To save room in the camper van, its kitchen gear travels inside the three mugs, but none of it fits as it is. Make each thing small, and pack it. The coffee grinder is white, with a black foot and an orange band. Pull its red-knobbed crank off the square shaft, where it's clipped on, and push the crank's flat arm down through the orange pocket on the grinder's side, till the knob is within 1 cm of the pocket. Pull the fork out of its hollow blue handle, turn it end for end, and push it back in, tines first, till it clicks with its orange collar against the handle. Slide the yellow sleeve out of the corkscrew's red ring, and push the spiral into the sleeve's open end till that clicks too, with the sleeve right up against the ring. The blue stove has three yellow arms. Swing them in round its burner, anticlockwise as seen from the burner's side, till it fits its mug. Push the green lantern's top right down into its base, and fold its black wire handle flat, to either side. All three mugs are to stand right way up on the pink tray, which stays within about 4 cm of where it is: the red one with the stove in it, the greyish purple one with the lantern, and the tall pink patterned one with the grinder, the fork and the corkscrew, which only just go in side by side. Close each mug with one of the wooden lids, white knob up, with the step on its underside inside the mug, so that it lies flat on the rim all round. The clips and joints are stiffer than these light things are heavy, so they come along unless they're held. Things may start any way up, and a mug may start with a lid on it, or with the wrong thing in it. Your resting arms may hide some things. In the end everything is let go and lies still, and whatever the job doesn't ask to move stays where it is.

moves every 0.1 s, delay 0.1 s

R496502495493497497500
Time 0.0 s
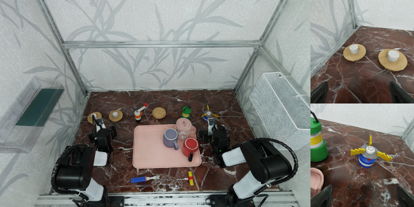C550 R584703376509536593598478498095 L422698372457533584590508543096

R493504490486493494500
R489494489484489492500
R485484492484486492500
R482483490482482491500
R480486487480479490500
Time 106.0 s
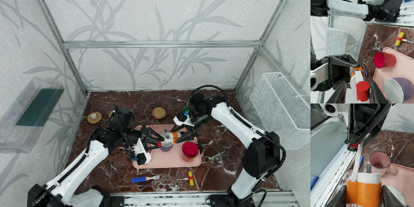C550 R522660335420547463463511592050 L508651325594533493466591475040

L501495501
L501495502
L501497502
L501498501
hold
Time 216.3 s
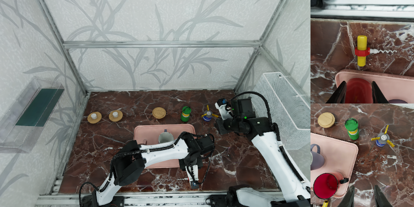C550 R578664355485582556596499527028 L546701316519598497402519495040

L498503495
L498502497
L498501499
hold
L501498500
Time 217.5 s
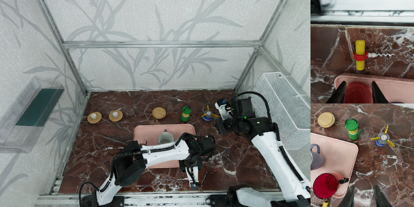C550 R578664355485582556596499527028 L546702314518598495402517496040

L504525500
L501524500500500500500
L501521500
L501519500500500501500
L500517499
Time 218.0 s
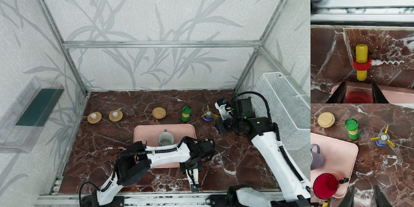C550 R578664355485582556596499527028 L547709314518598495402518497040

L500516499
L499516499
L499516499
L498516499
L498513500
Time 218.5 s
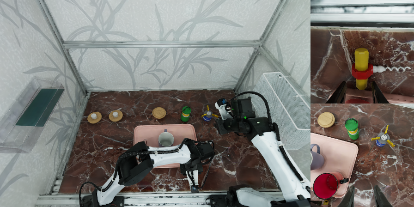C550 R578664355485582556596499527028 L548713313518598494402517497040

L498510500
L498508500
L498507500
L497507500
L497507500
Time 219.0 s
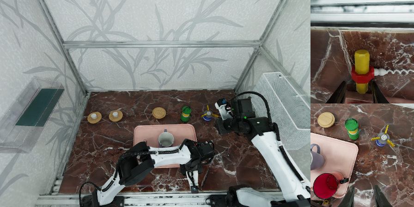C550 R578664355485582556596499527028 L548714313518598495402518497040

L497507500
L498505500
hold
hold
hold
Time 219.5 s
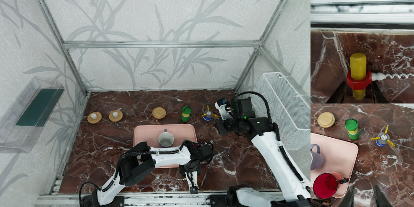C550 R578664355485582556596499527028 L548716313517598494402517497040

hold
hold
R500499500500501500512 L499499501500500501460
R500500500500501500512 L499499501500500501460
R500500500500501500508 L499499501500500501482
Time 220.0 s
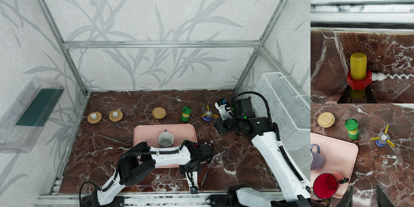C550 R578664355485582556596499527035 L548716313517598494402517497018

L499499501500500501483
L500499501500500501483
L500499500
L494484499499500503490
L489469496498500505490
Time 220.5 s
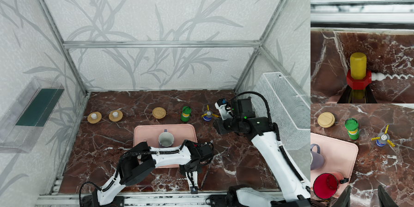C550 R578664355485582556596499527039 L547716313516598494401516497018

L506445505501493488490
L525428514504485469490
L518419522505478456490
L509413528506475448490
L498417534506475445490
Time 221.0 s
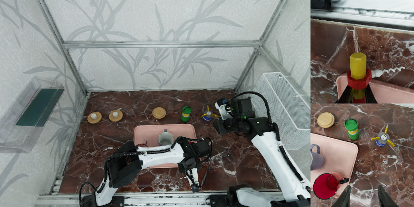C550 R578664355485582556596499527039 L546701314533594500407532485018

L495421537508476444490
L494424537510480444490
L492422538512483443490
R473489493497499519500 L489418538515486443490
R446478485494498538500 L485415537518488444490
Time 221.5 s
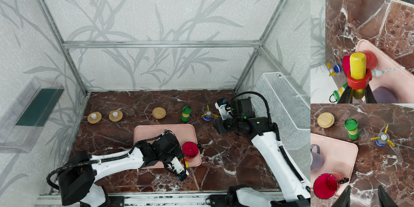C550 R578664355485582556596500526039 L533686326571566523443574465018

R431464479489496552500 L482413535521491446490
R428452476487494560500 L478412533523493448490
R433444477482492562500 L475415531524495453490
R435442476477489563500 L471418528525497457490
R436445482473485559500 L470422527526498462490
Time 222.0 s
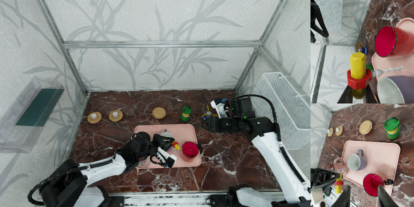C550 R556656348439567542579557524039 L522673341586523545489595472018

R436450487470481555500 L468430526525498467490
R437468491471481543500 L468436524523499473490
R438483490475480533500 L468437521522499477490
R446494489483485521500 L478444509519501482490
R454497492491490513500 L488453498516502486490
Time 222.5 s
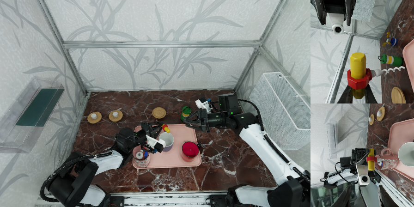C550 R532648345407535510535594503039 L510660356584492553517598488018

R472492496497495508500 L496460492514503490490
R486488500501498506500 L497465492512502492490
R497490504502500504500 L497469493511502493490
R500494503502500503500 L497470494510501493490
R501496502 L497472495510501494490
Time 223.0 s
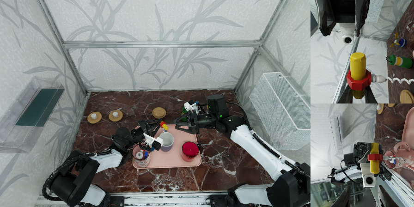C550 R522647343404528502528596499039 L509656356585484551522597493018

R501497501 L497478496508500495490
R501497500 L497484496506500496490
R500498499 L497490498503500498490
R501499499 L498495499
hold
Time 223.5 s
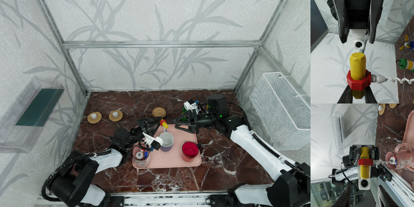C550 R522647343404527502527596500039 L508649354584476548527596501018

L499502502
L500503502
L500504502
L500504502
L500503502
L500503501
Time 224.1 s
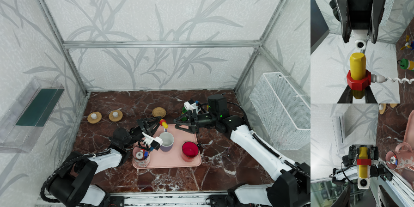C550 R522647343403526502526597500039 L508649354584476548527596501018

L501502501
hold
hold
hold
R496497502500501503500
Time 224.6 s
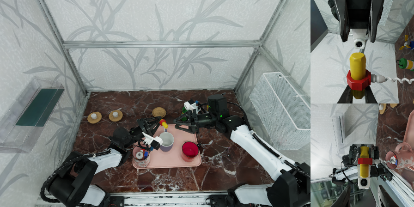C550 R522647343403526502526597500039 L508649355584477549527596500018

R492494504500503506500
R490495503498503508500
R489494501498503509500
R485494500499503507500
R483495500500503505500
